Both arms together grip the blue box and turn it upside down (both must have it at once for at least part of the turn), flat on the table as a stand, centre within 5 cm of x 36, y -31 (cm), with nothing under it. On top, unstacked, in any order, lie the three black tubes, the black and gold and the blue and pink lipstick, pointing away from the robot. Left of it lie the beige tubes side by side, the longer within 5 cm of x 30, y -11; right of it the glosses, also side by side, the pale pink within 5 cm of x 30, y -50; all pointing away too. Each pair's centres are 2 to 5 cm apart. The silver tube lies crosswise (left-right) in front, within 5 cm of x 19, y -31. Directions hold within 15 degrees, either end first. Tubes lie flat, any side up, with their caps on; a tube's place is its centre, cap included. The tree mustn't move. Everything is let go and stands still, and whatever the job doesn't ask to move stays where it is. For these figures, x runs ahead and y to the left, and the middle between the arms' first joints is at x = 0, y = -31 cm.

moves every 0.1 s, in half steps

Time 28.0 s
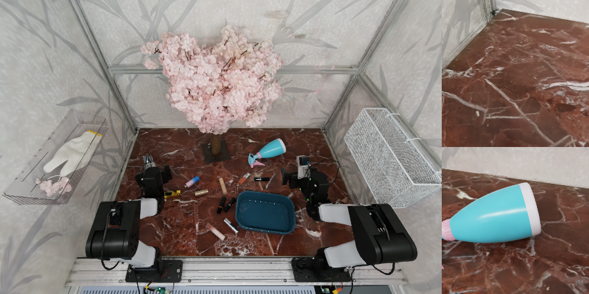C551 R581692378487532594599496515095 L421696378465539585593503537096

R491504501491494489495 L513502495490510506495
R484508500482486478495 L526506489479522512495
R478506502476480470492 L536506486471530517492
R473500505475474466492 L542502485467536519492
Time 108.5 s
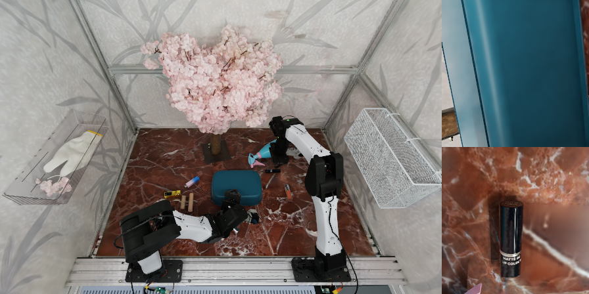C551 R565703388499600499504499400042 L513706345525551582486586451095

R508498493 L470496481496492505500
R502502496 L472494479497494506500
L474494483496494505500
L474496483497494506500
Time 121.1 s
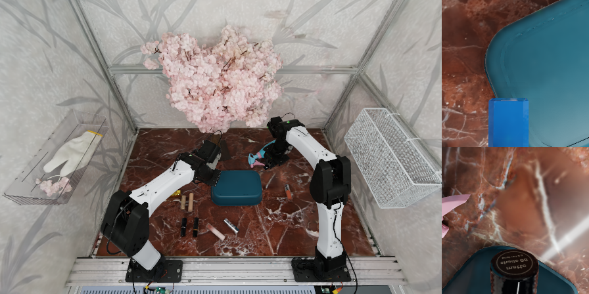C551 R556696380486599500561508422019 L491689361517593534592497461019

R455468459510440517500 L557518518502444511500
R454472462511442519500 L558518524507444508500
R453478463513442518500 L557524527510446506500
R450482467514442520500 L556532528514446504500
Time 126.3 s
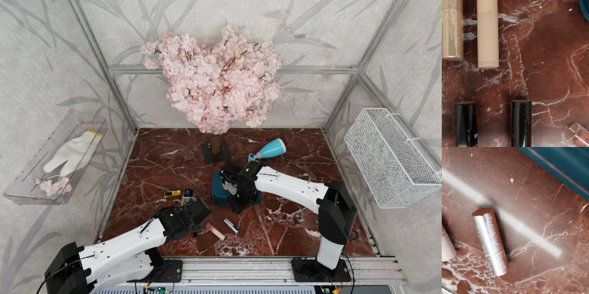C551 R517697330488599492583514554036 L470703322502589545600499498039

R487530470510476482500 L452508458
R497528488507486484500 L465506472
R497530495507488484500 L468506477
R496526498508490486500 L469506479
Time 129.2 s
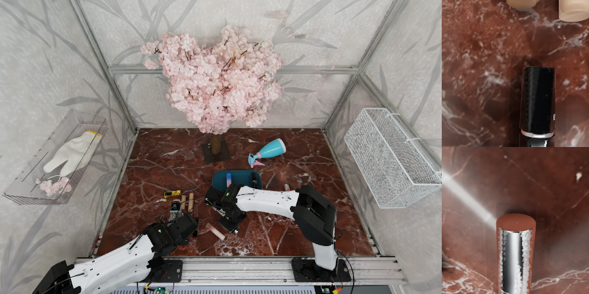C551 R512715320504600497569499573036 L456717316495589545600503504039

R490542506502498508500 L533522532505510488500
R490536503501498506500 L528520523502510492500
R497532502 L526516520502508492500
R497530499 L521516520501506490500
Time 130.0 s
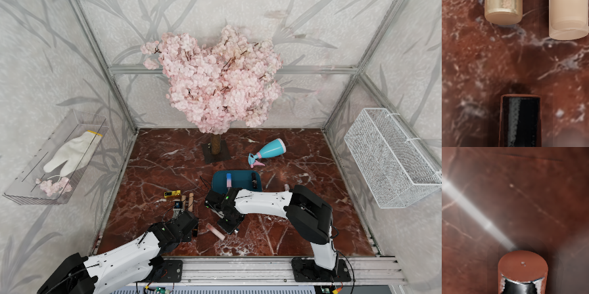C551 R510721321501600499568500573035 L458722320498589546600502502037

R505510497500500500492 L516498504500506493492
R505508497500500500492 L516498504500506493492
R503508498500500500492 L513500502500504496492
R502502499500500500492 L508500502500502496492
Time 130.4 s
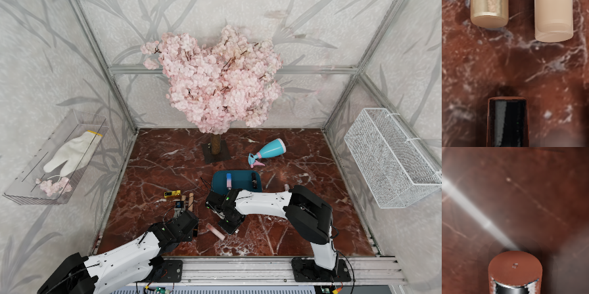C551 R511722320502600499568500573022 L459722320500588547600499500025

R498500501499500503492 L505498501499502498492
R498500501498500501492 L503500501499500498492
R498500501498500501495 L500500500500500500492
R497500499500500500495 L498500501500498500495
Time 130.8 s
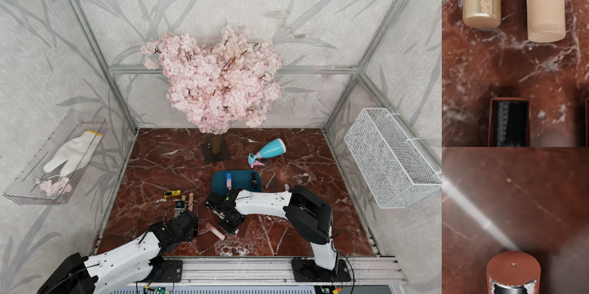C551 R511722320502600499568500573021 L460722320502589546600499499021

R497500499500500500506 L498500501500498500495
R497478499 L498476501500498500506
R498454501 L498454501
R498432501 L497434499
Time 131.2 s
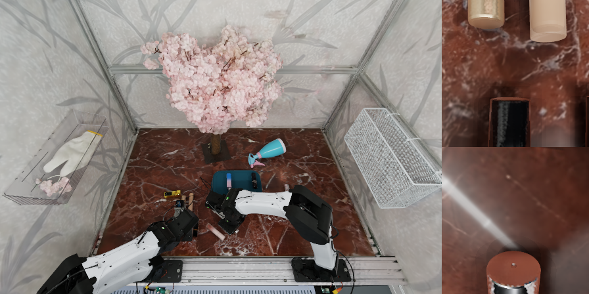C551 R511721320502600498568500573021 L460719320502589546600499499021

R498414501 L497424499
R500426500 L491450493
R503444498 L487478489494500506500
R505464497 L487496489493500509500
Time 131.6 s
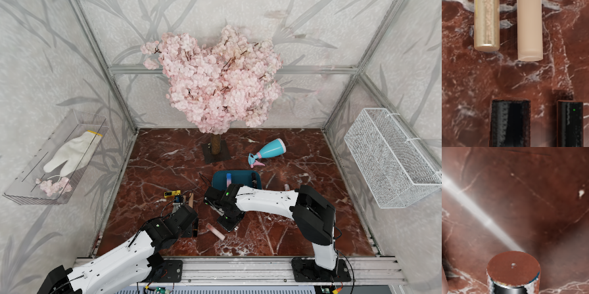C551 R510714321502600498568500573021 L461711321503588548600497500021

R504472495 L490496492496500505500
R501472497 L495494496
R499472498 L497492499
R497474502 L501492502
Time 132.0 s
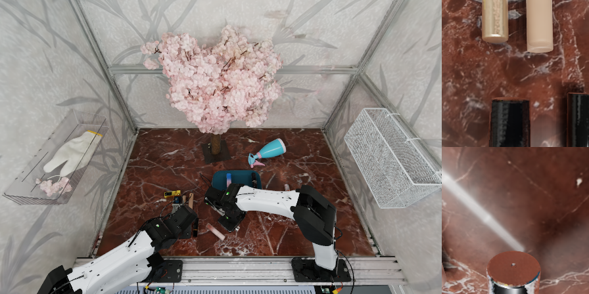C551 R511714320504600498568499573021 L459711320501589546600499500021

R495478503 L502492503
R497488502 L501494502
hold
hold
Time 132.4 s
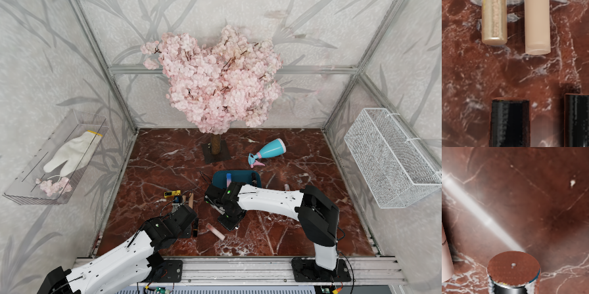C551 R511710321501600499568500573021 L460710320502589546600498499021

hold
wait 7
R506502506498484501500
R512500512498468501500
R516500516500456500500
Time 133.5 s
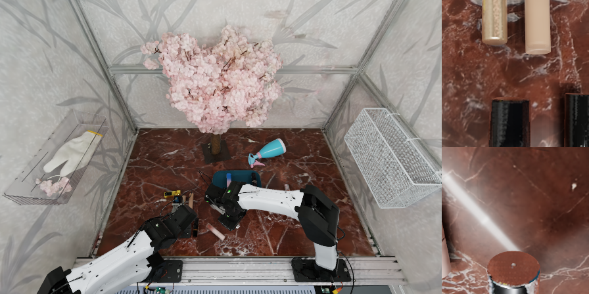C551 R511710322502600499562500578021 L460710320502589546600498499021

R521500520500448500500
R523502519500444500500
R525504518500442500500
R524508516501442502500
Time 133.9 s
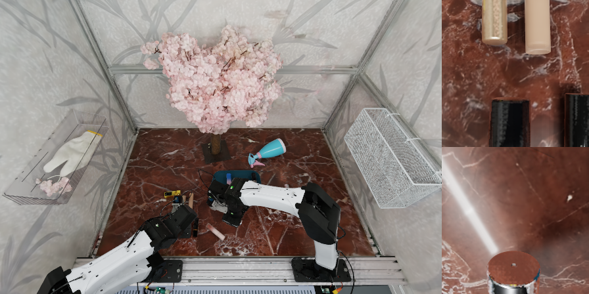C551 R513711324502600498544501590021 L460710320502589546600498499021

R521512516501440502500
R517516513501440502500
R512520512501440502500
R510528508501452502500
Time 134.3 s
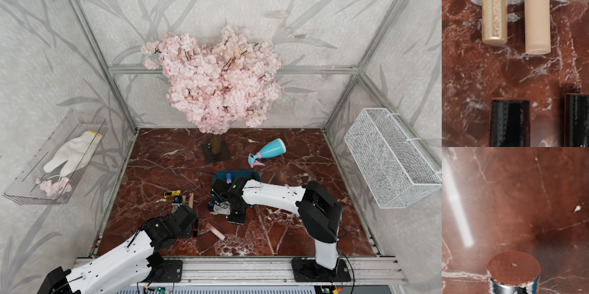C551 R515713326501600499516501599021 L460710320502589546600498499021

R509534507501464502500
R507536505500474500500
R506530503500482500500
R506530503499490498500
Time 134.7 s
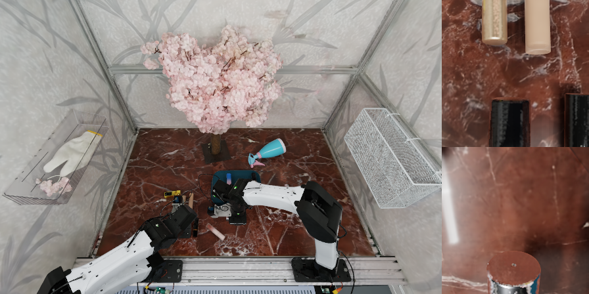C551 R515716327499600500503500600021 L460710320502589546600498499021

R507534500498494497500
R509538499
R511542498497498495500
R514542496497498495500
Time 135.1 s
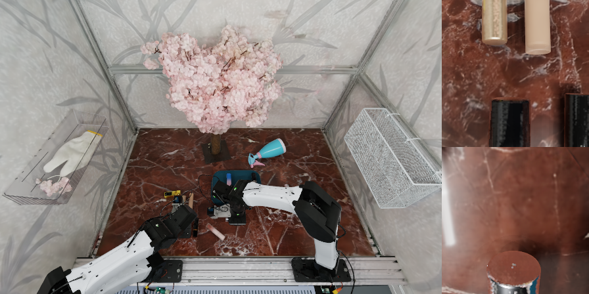C551 R514718327499600500502500600021 L460710320502589546600498499021

R514536496497498495500
R512528497
R511524498497498495500
R511524498497500495500
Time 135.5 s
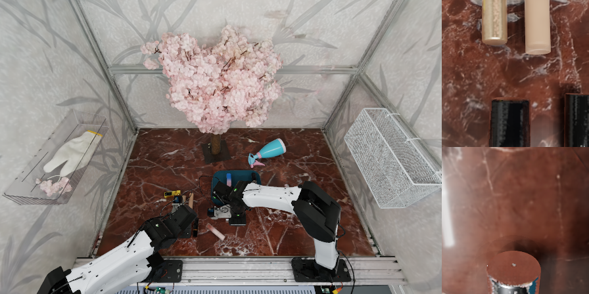C551 R514719327498600500502500600021 L460710320502589546600498499021

R512524497496500493500
R512524497496500493500
R512520497497500495500
R510512497
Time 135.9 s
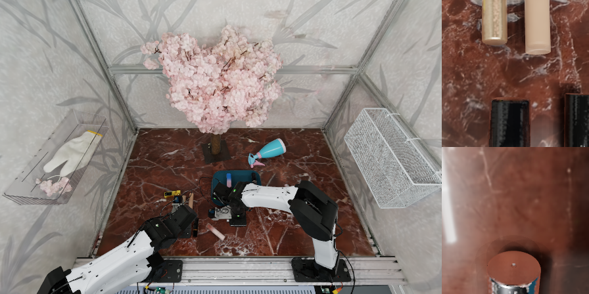C551 R516722327501600499502501600021 L460710320502589546600498499021

R504504500
hold
hold
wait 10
R498498501500500500514
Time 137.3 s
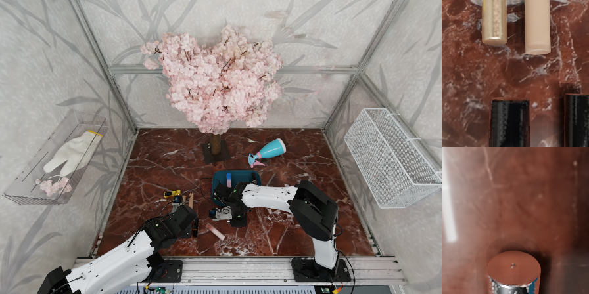C551 R516722327501600499502501600021 L460710320502589546600498499021

R498498501500500500510
R500498500500500500506
hold
hold
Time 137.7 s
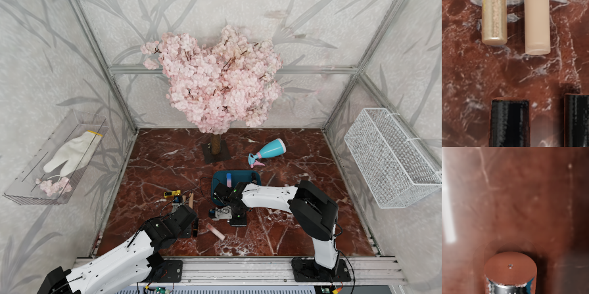C551 R516722327501600499502501600032 L460710320502589546600498499021

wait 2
R502470499 L517492520
R502440499500504500500 L535482540
R515420503504520502500 L550476557
R528410504507536508500 L555474565
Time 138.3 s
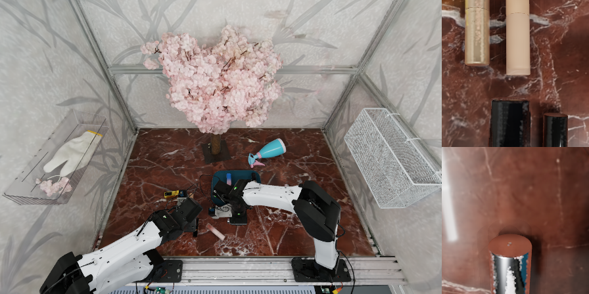C551 R516718327501600499503501600032 L464708324501589545600499500021

R555426507508550509500 L554474564
R575450505507556508500 L554474564
R592476502505558504500 L554474561
R588486504506560506500 L552478560
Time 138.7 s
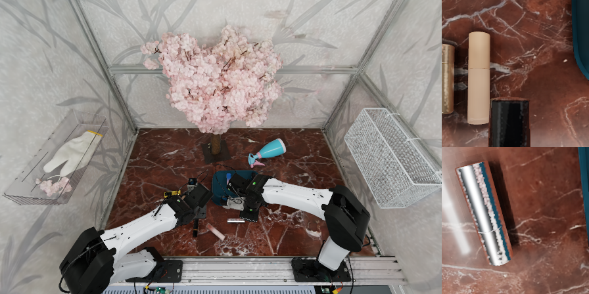C551 R526708329496600504526497597032 L473704335500589546600499501021

R579486509508560509505 L550480557
R574482515512560512505 L550480557
R570482517513558513505 L549480555
R572482516514558512500 L548482553
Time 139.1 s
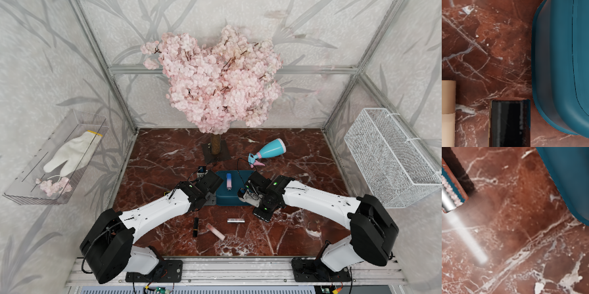C551 R542705330494599509555496583038 L483698347502588548600498500021

R574484515513558511500 L545486550495502503500
R574484515513558511500 L543488549491502505500
R575484516513558511500 L542490547491502505500
R576486515513558511500 L539490547491502505500
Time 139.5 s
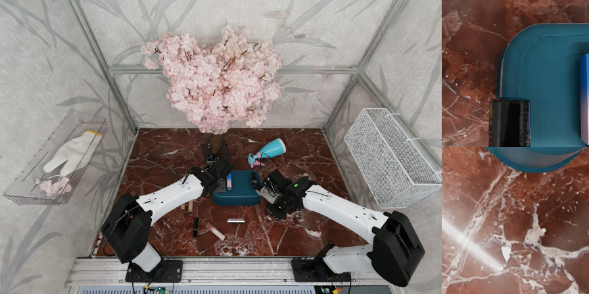C551 R555702331493598516577494564038 L493693358502587549600497501021

R576486515513558511500 L537504543490502506500
R576486515513556511500 L536518542490502506500
R575486514513556511500 L522550526490502506500
R577486513513554511500 L510572508490504506500
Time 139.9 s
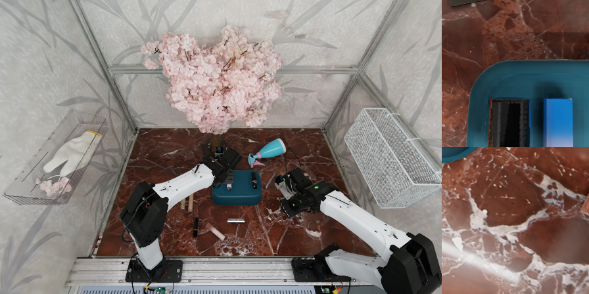C551 R568700333494597525592496539038 L499694365502588548600498501021

R579488512512554509500 L499576498491504505500
R579488512512554509500 L497574495493502504500
R578490510512552509500 L497556495493502504500
R577490508512552509500 L497540495494502501500
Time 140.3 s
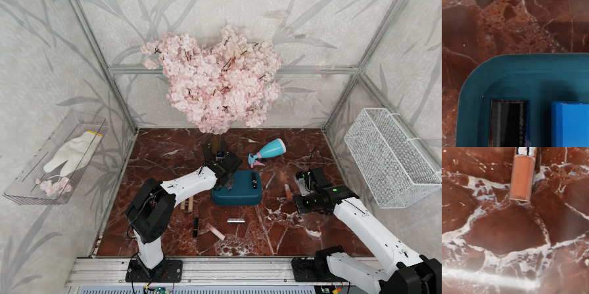C551 R580697335498595531599497515038 L499701366501588547600499500021

R548494507510536508500 L497528495494502501514
R519498505506520506500 L495526491495502503509
R500502504503508505500 L491528489493502504500
R495502503502504503500 L491528489493502504500
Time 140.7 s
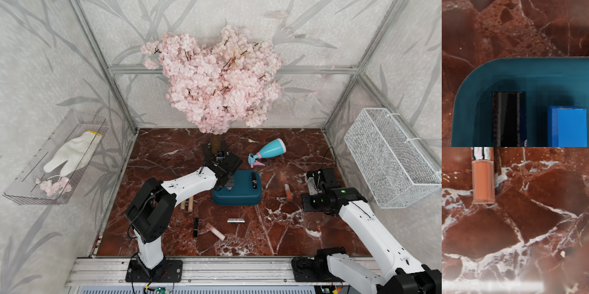C551 R588696335502594534600498500038 L500701366501588548600499500031

R495502503 L491526489493502504500
R495502503 L496518493494502501500
R498502504 L498510497
R496502505 L501476497
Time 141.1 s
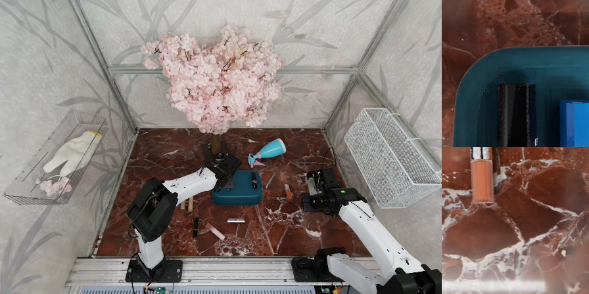C551 R588697335502594534600499498038 L499704365500589546600500500030

R496500505 L500446496
R498500504 L491430480
L484420465
L471440438499500498504
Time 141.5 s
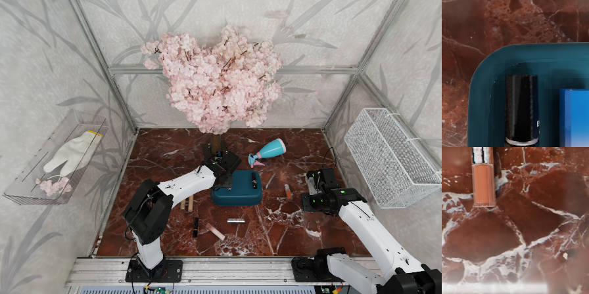C551 R587697336501594535600500498038 L498699364500590544600501500030

L463464422
L458494413
L461508409
L464506415
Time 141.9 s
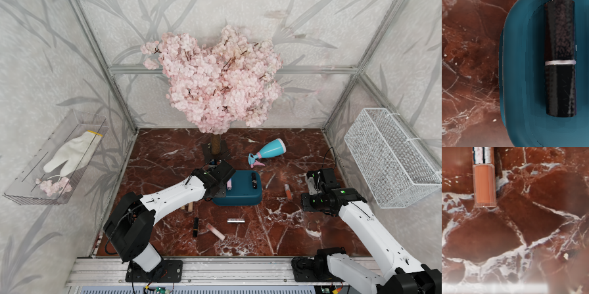C551 R587697336501594535600500498038 L490698350500591542600502498034

L466500422502496496500
L466498427504494495505
L466498430507494496505
L464502431506494499500
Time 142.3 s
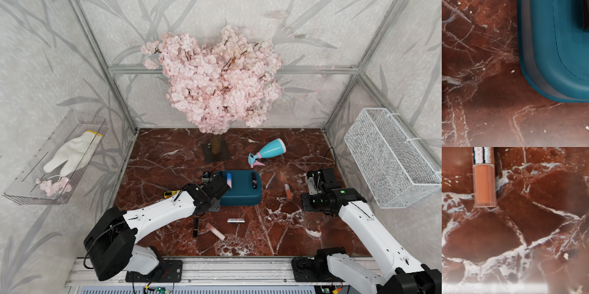C551 R587697336501594535600500498038 L485701337501591541600501497038

L463502429506492499500
L458504429506492499500
L456506429507492500500
L456506433507492500500
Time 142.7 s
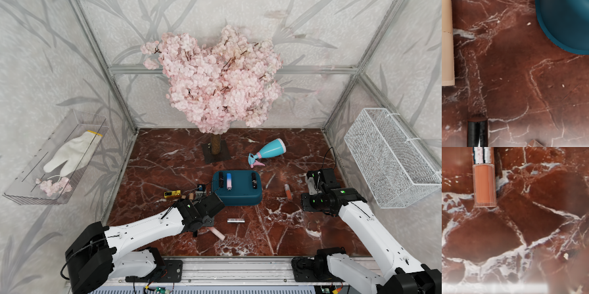C551 R587697336501594535600500498038 L481703327502591542600499496038

L460504444505490501500
L462502455505490501500
L469500472505490501500
L471498475505490501500
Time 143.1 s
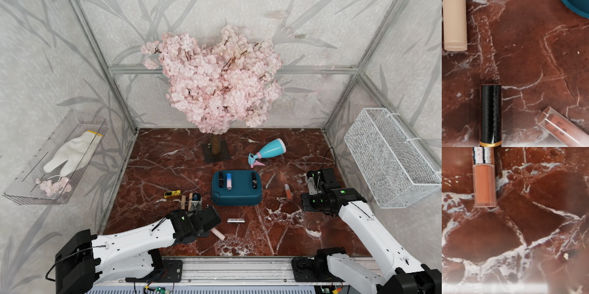C551 R587697336501594535600500498038 L477705318503590543600499497038

L473498478506492503500
L475498477505494504500
L474498480505494504500
L476496484504494502500
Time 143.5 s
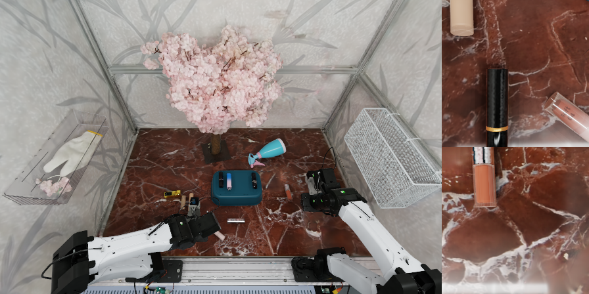C551 R587697336501594535600500498038 L475705315502590543600499497038

L475498485505494501500
L478496485506494503500
L478498485506494503500
L481496491505494504500
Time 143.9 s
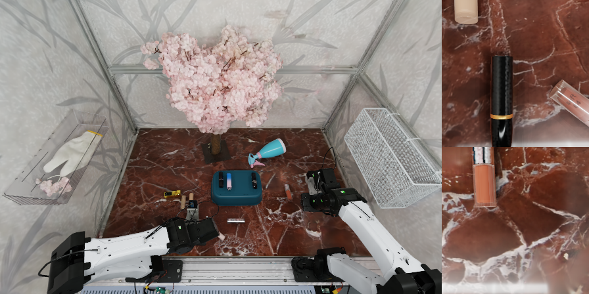C551 R587697336501594535600500498038 L474706312503590544600499497038

L480494498505494504500
L484492500506494503500
L485492502506496503500
L487492501505496501500
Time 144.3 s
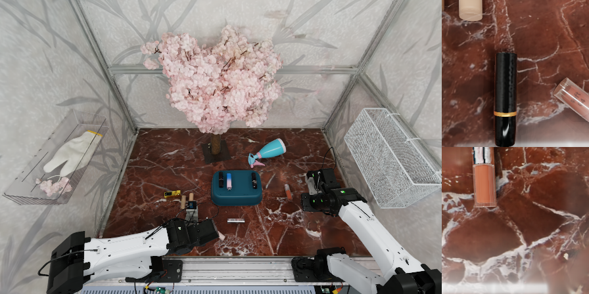C551 R587697336501594535600500498038 L474706312502590544600499498038

L487492501504496502500
L488494500
L491498501
L496498500
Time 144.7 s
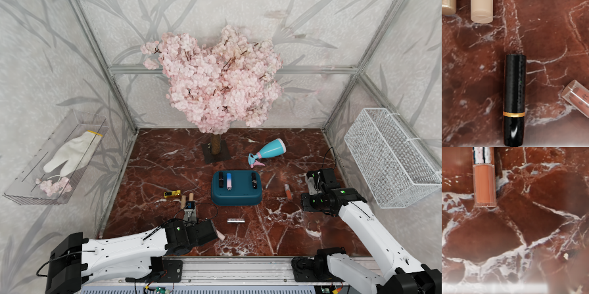C551 R587697336501594535600500498038 L472705312500589545600500500038

hold
hold
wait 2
L503522512502502499500
L502544522502504499500
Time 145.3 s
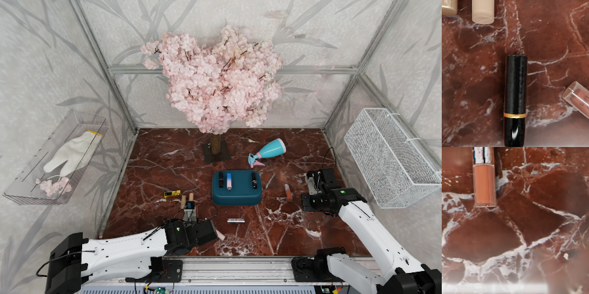C551 R587697336501594535600500498038 L471707312500589546600500500038

L501560530500506500500
L510562536501508497500
L522550533501510495500
L526542529499512491500
